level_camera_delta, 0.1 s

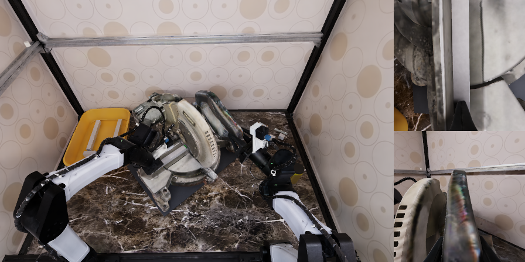R 128 580 475, -63 -16 76, 77 1 64, 37. L -169 757 466, 23 91 34, 63 13 -76, 0. Camera 882, -1 77 64, 100 1 0

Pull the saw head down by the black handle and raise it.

R506519497496498503490 L494525493493499505500
